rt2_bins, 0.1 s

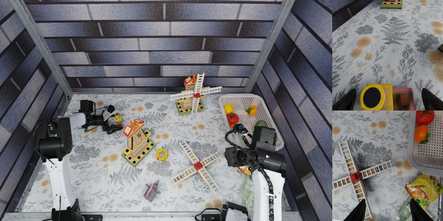R 213 -328 199, 53 9 -84, 15 -99 -1, 60. L 497 207 35, 33 -80 -49, -93 -36 -4, 93. Camera -120 -59 874, 64 0 -77, 0 -100 0

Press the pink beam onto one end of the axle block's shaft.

0 128 128 128 127 129 128 89 128 127 127 127 127 128 0
